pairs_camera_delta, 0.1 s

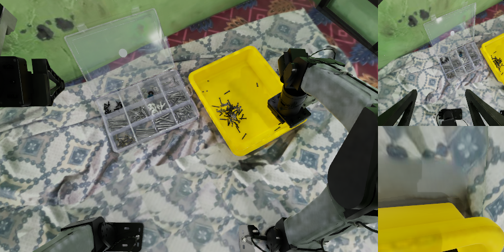R 299 -18 639, 25 39 88, 46 75 -47, 2. L -273 -72 354, 0 -16 99, 100 0 0, 89. Camera 622, -1 -35 -94

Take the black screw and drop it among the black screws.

R: position x=-10 y=-25 z=-17 rotation rx=+4.5 ry=-0.6 rz=-1.7 grip=-2 | L: position x=+13 y=+0 z=+7 rotation rx=+0.0 ry=+3.6 rz=+0.1 grip=-4
